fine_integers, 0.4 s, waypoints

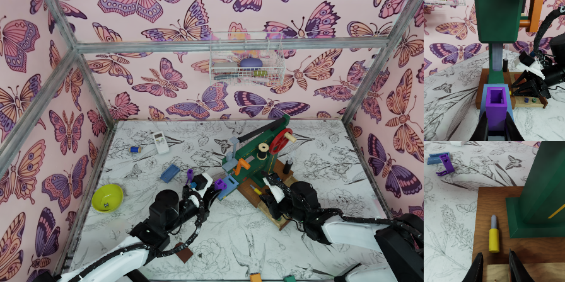R 303 -109 76, 66 53 -53, 62 -78 0, 28. L 252 67 211, 63 -76 -17, -77 -64 0, 17. Camera -108 70 880, 64 1 -77, 0 -100 -2
30271,-10923,7634,-23620,-8260,-13011,2800,25213,6720,21097,18571,-8747,15721,1739

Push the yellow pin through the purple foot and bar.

31539,-9790,6512,-23798,-8380,-12805,2722,26021,5590,21418,18422,-8641,15859,280
